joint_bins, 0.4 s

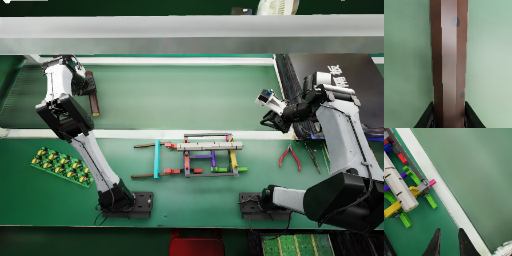R joints -13 83 71 -71 -28 -68, 279 -253 181, 21 44 -88, 84 -54 -7, 24. L joints 27 148 136 -64 2 6, 497 516 46, 22 9 -97, 35 -94 0, 36. Camera 3 5 773, 38 2 -92, 1 -100 -2

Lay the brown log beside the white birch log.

128 128 128 128 128 128 65 123 83 85 143 133 144 0
